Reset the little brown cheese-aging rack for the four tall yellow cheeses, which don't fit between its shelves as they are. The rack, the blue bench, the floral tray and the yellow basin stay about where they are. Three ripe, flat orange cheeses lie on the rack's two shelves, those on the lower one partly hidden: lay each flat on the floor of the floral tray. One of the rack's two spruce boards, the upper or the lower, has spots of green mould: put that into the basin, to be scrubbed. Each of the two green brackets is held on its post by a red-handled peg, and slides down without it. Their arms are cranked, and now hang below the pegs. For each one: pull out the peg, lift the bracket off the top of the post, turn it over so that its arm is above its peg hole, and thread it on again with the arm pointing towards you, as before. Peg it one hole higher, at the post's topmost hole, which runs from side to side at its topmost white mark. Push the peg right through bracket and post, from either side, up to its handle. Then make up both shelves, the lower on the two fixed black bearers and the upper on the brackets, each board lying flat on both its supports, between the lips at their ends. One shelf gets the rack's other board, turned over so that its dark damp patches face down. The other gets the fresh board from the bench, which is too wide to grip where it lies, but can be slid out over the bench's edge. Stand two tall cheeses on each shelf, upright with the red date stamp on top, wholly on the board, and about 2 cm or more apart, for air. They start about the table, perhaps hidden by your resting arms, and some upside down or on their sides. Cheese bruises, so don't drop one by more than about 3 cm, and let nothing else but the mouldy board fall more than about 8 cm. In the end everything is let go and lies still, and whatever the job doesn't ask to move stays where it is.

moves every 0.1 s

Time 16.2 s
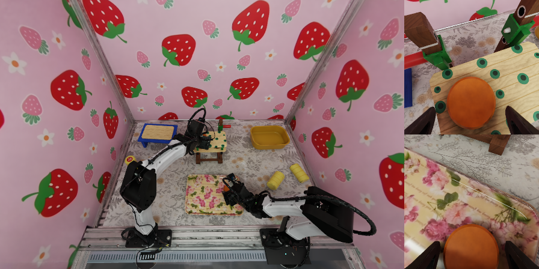C551 R537722332468570564589500545080 L503683390525571566594498467087

L505504511
L505503512
L505505513
L505504513
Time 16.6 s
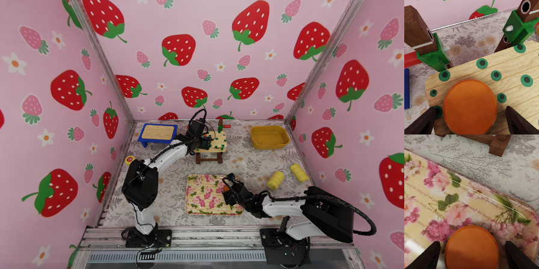C551 R536721332468570564589500545080 L503684391525571566594498467087

L504501511
L504497510503500498500
L503497509
L503497508
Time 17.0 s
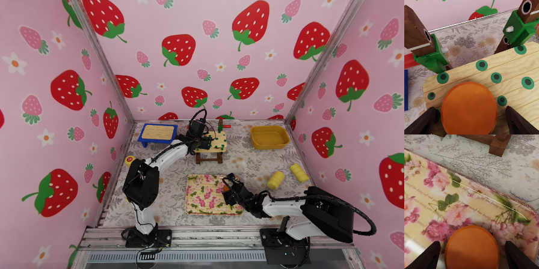C551 R536721332468570564589500545080 L504685392525571566594498467087

L503498508
L503499506
L502498505
L501497503
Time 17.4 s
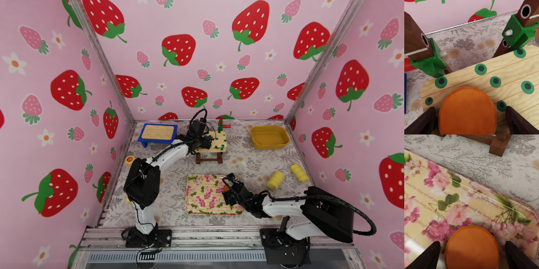C551 R536721332468570564589500545080 L505685393526570567594498466087

L500497502
L500498501
hold
hold
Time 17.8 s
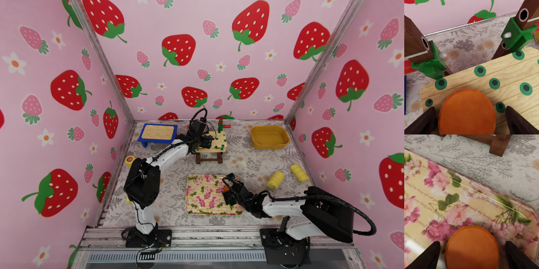C551 R536721332468570564589500545080 L505685394526569567594497466087

hold
R502489496 L499500500500500500467
R504478492 L499500500500500500467
R503468496501504504462 L499500500500500500483
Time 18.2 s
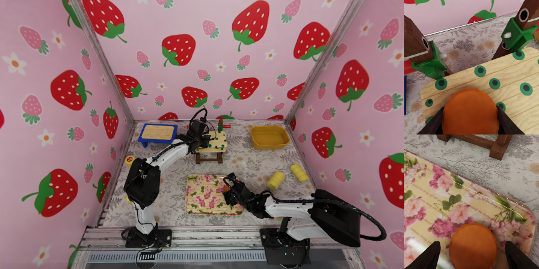C551 R536718331467569564589501546080 L505685394526569567594497466060

R503468501501508507462 L499500500500500500494
R504481511501514510480 L499500500500500500494
R504490517501517512500 L499500500500500500494
R503492523502519515500 L499490500500500500486
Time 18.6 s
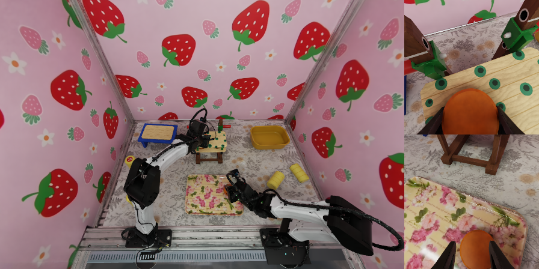C551 R535709333464564568592512537042 L505685394526569567594497466060

R500488528503520519500 L499480500
R499484532505521522500 L498474487
R498481532506521524500 L498473474500501500490
R498481530506519523500 L494483457499502501490
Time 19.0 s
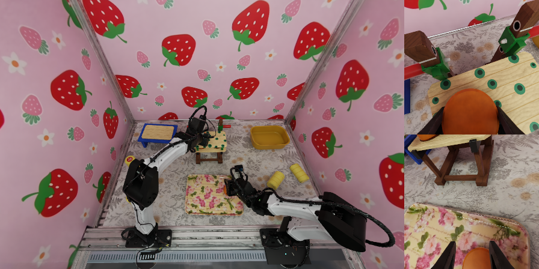C551 R535707339466558574594525523042 L504680394526569567594497466060

R499481527506517521500 L492485448
R500482525506515519500 L493490444500503500490
R500485519505512514500 L495492461
R501486518505511514500 L492498464
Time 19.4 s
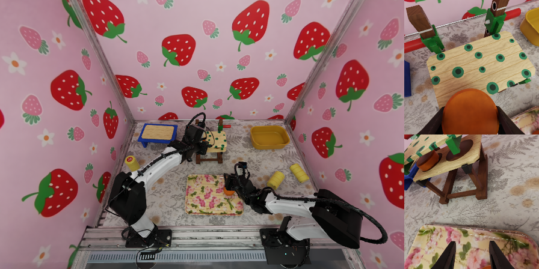C551 R534702346467549581590542511042 L503677378529570565593496462060

R503486519505512514500 L490502462500500501490
R504487521505513515500 L487505453
R504490517504511512500 L491498465
R504488517504511513500 L491501467502500500490
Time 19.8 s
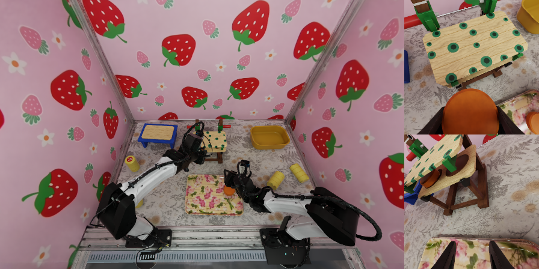C551 R534699350469543585585552505042 L501679366530571564592496461060

R505486518505511514500 L491509467502500500490
R506486520505512516500 L489520459501501501490
R506489516504510512500 L493512470
R506489516505510513500 L497511476503500499490
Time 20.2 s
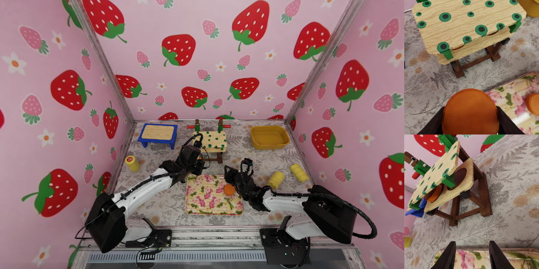C551 R535696354471537588579562500042 L498685355530572562591497458060

R506488516505511514500 L501515478504499498490
R508487518505512516500 L501526471503500498490
R507489515504510513500 L500519478503499499490
R508488515505510513500 L502517484504498498490
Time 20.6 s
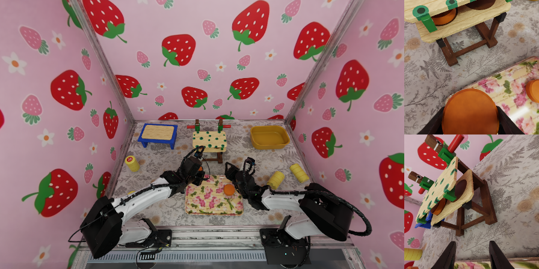C551 R536693357473532591570571496042 L499695347531573560590497456060

R508488515505510514500 L505517487506498497490
R510488517505511516500 L506527481505499497490
R509490514504509513500 L503520485504499498490
R509489514505509514500 L501518486505498497490
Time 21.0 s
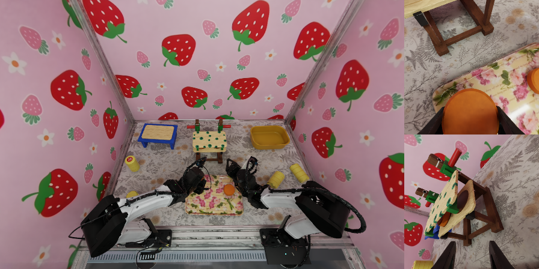C551 R537691360476527593562578493042 L500703341532573560589498455060

R510488514506510516500 L501519486505497497490
R511488515506510516500 L499525482505498498490
R514486516507512519500 L498530485504498498490
R516483517507512521500 L498530492504497498490
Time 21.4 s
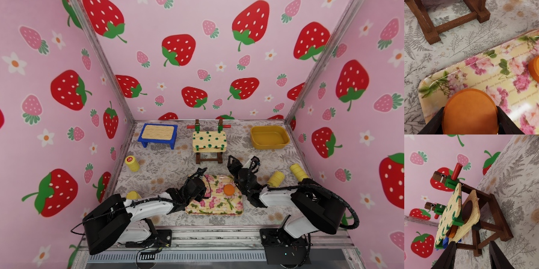C551 R540687364481519596548587493042 L501713335534572561589498454060

R514486514506510518500 L498521498504497498490
R515485514507511520500 L500514501504497497490
R516486514508511521500 L501508503505498497490
R514489512506509517500 L500506502504498498490
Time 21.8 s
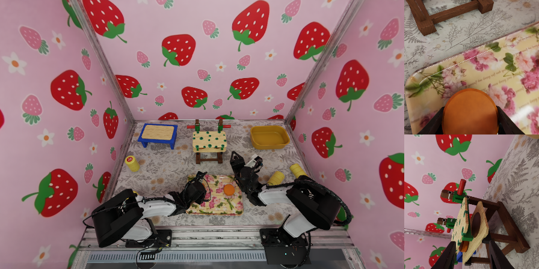C551 R544684368486511598531595494042 L501719335534571562589497455060

R515489510506509517500 L497508500503498499490
R514488509507508516500 L497506499503498499490
R514490509506508516500 L496507499
R512494507505507512500 L495506498
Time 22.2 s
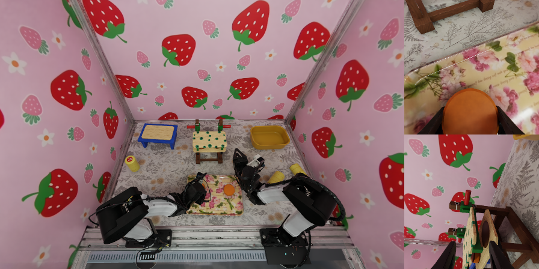C551 R547680370491504600517599497042 L502721335535570563589496455060

R512493506504506511500 L496504498
R512494506504506510500 L495503498
R512495507504506510500 L495503498
R510497506503505508500 L494503497
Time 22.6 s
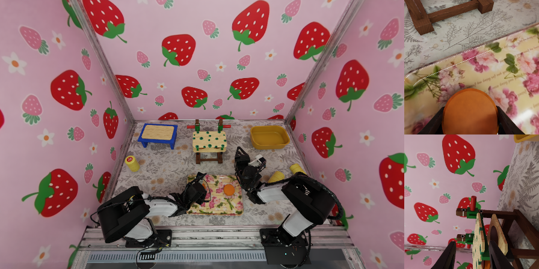C551 R549678372495500600507600500042 L502721335535569564589495455060

R509499505503504507500 L494503497
R510499504503504507500 L494503497
R509501503502504505500 L496501499500499501522
R507502502501503503500 L498499500500500501522
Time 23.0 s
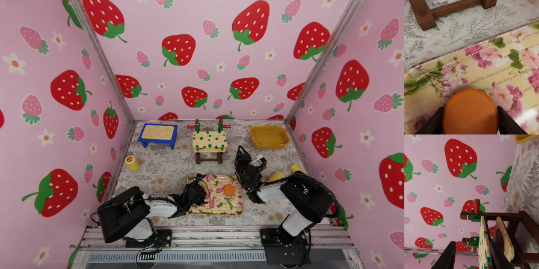C551 R551676372497497600501600503042 L500722335533569564590497456072

R506503502501503502500 L500499500500500500516
R505504502
R505504502
R505504502
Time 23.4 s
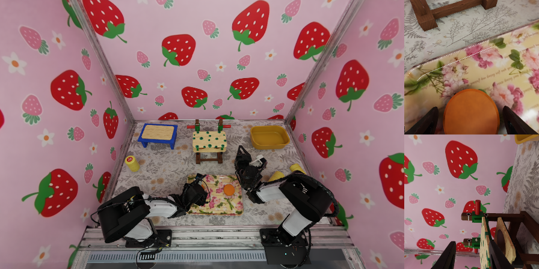C551 R551676372498497600500600503042 L500722335533569564590497456080

R504503501
R503502501
R502502500
hold
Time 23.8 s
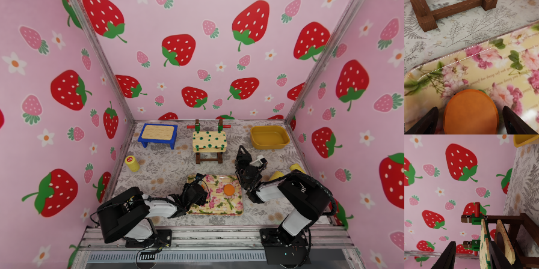C551 R552677373499496600500600504042 L500721335533569565590497456080

hold
hold
R500502499
R500502499
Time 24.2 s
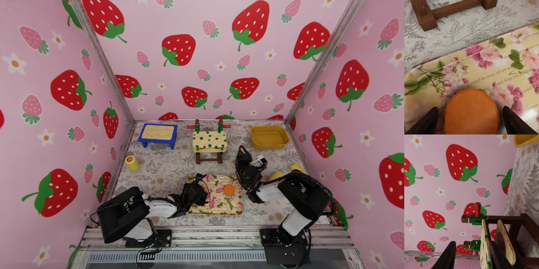C551 R552677373499496600500600504042 L500722335533569564590497456080

R500502499
R500502499
R500502499
R500502499
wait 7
R488503499 L498488497
R476506498 L496477493
R464507497 L493471499500499500490
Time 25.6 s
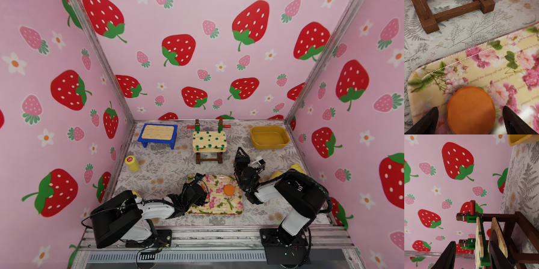C551 R549681372499499600502600501042 L500717334535568565590496456078

R457502497 L489473506499498502490
R459497497503501503500 L484483509497498505495
R462497497503502502500 L475491516495498507500
R463498496503503502500 L472493523495498507500
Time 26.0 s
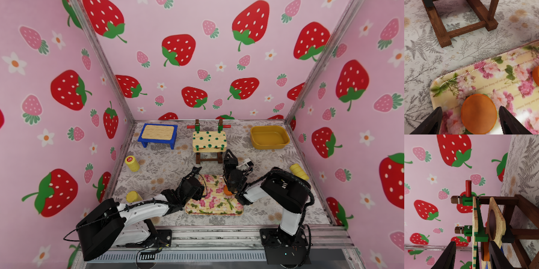C551 R536683370497499600501600501042 L497709337534568566591495459071

R462499496502503502500 L471491528496499506500
R473498497502503501500 L482494519497502505500
R475497496501503501500 L485492518498503504500
R474499495501503500500 L484490521498503503500
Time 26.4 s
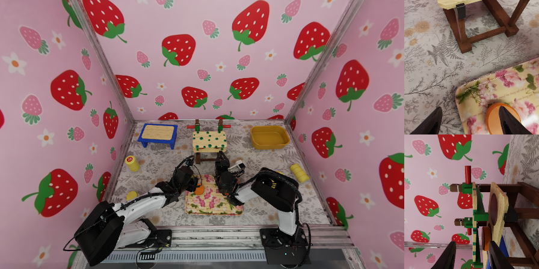C551 R525683369498497600499600503042 L488706346528571565593497463071

R466502493 L478485529498501502500
R473503494 L484489523
R480503501 L489491522498502503500
R485501508 L490493524497503503500
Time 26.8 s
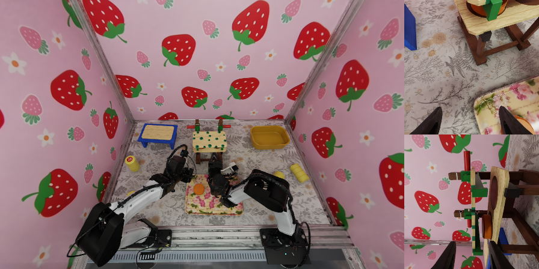C551 R517684367498496600498600504042 L482700355526571566594497466071

R482502512 L487489532497501503500
R486503510 L488491526
R491503509499500497500 L493492526498501502500
R495502509499500497500 L494494528497501502500
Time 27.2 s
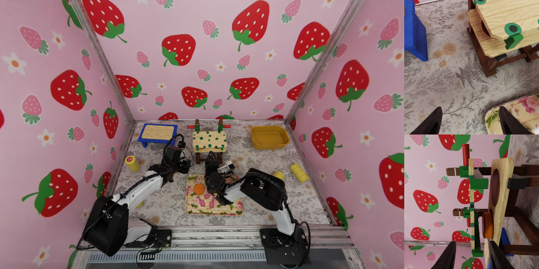C551 R513685369499496600498600504042 L479695365524571566595498468071

R495500511 L492491537496500502500
R496500510 L494493528498500502500
R496501508 L493495527497500502500
R494501505 L491499529496500502500
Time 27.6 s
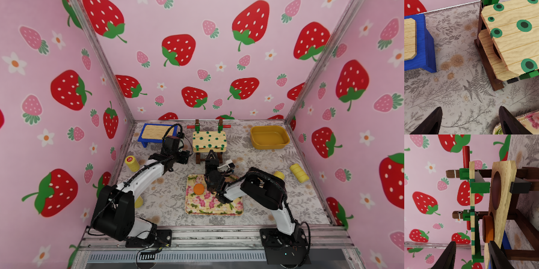C551 R514684371501496600499600504042 L477690375522572566595498470071

R494501504 L487497539496499502500
R494501504 L489499529497499501500
R494501504 L489501527497500501500
R495501503 L487502528497500501500
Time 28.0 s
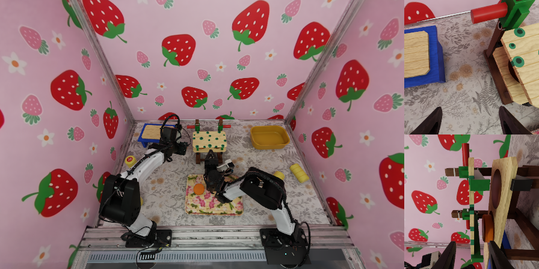C551 R513685372500496600499600504042 L473688385520573566596498473071

R497500502 L483501538497499501500
L486503529497499501500
L485505527497500501500
L483507528496500501500
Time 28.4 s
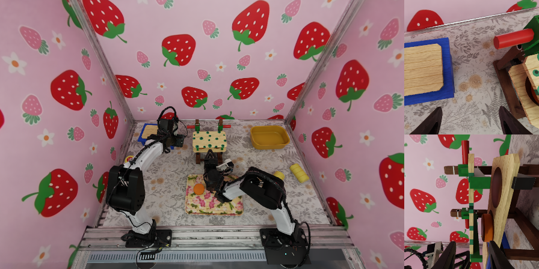C551 R512685372499497600500600503042 L468686396517573566597498476071

L478506536496499501500
L482508527497500501500
L481511524496500501500
L479512524496500501500
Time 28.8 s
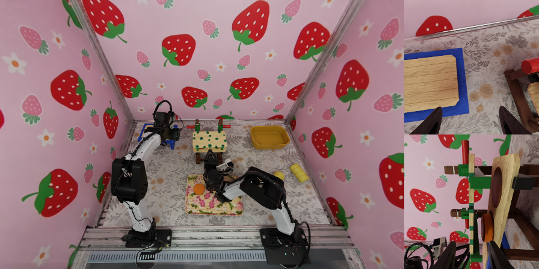C551 R512685372499497600500600503042 L461685405515574565598498479071

L474511533496499501500
L478512525497500501500
L477515522496500500500
L476517521496500500500
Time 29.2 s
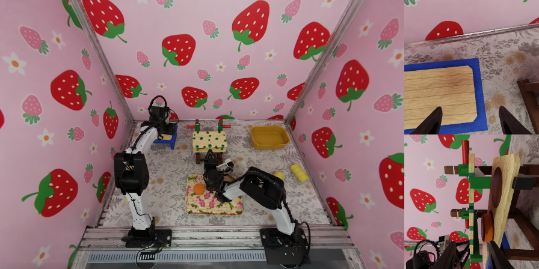C551 R512685372499497600500600503042 L454685414513575565598499482071

L471516529496499500500
L476517521497500500500
L476519521496499500500
L478520522496499500500
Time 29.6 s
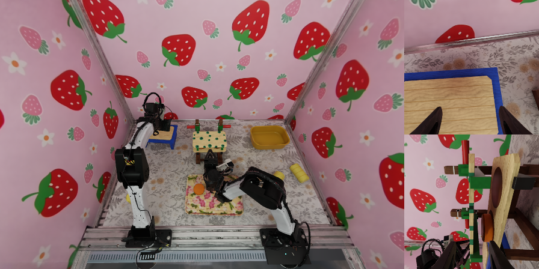C551 R512685372499497600500600503042 L446686421511575565599498485071

L477518528497499500500
L480520521496499499500
L484522516495499499500
L489521514495499499500
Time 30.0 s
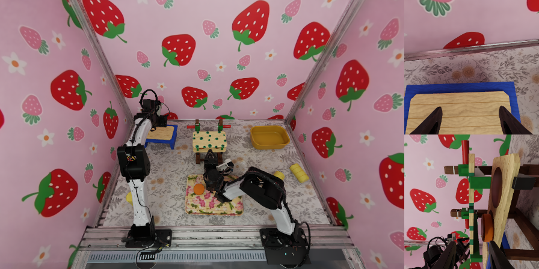C551 R512685372499497600500600503042 L439687430509575566599498489071

L492519515496499499500
L492520512496499499500
L492521509496499499500
L492521506496499499500
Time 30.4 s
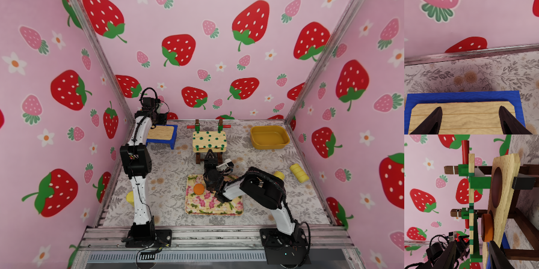C551 R512685372499497600500600503042 L438688434508575566599498489071

L492521507496498499500
L492520508497498499500
L492520509497498499500
L492521507496497499500
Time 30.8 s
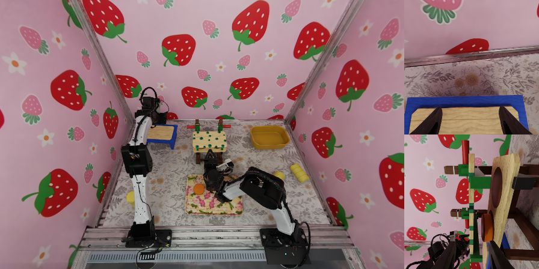C551 R512685372499497600500600503042 L437688436508575566599498490071

L492520505496498499500
L493520502496498499500
L493520500496498500500
L494519501497498500500
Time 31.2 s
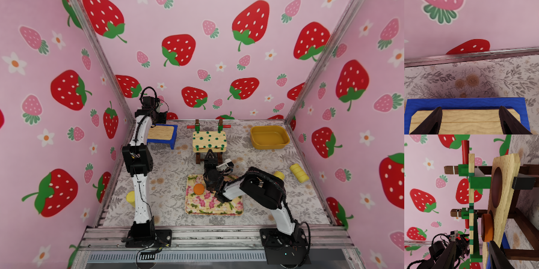C551 R512685372499497600500600503042 L437689437508575566600498491071

L494519501497498500500
L494519501497499500500
L495519501497499500500
L496516501
L498509501
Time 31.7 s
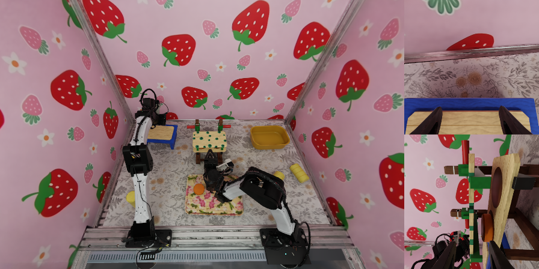C551 R512685372499497600500600503042 L435693437507577563600497492071

L500502501
L501498501
L500498501
L501498501
